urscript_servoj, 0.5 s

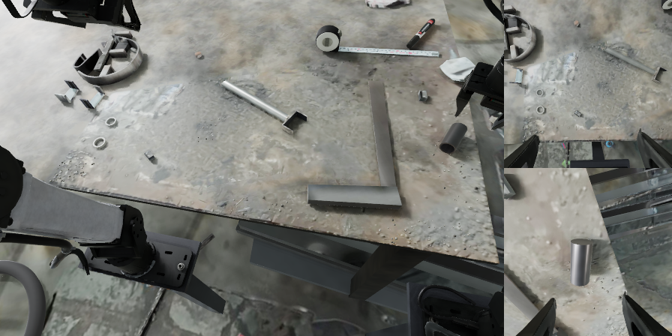R joints 2 108 84 -63 2 25, 363 -289 96, 7 -3 -100, -38 -93 1, 58. L joints 12 78 100 -84 6 12, 279 338 322, 48 -1 -88, -3 -100 -1, 92. Camera -89 -3 574, 49 20 -85, 22 -97 -11
servoj([0.0393, 1.8790, 1.4641, -1.0975, 0.0411, 0.4291]) # right
rq_move(93) # right
servoj([0.2031, 1.3536, 1.7414, -1.4725, 0.1125, 0.2092]) # left
rq_move(0) # left

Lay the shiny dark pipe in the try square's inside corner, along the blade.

servoj([0.0442, 1.9635, 1.4726, -1.0609, 0.0099, 0.4940]) # right
rq_move(94) # right
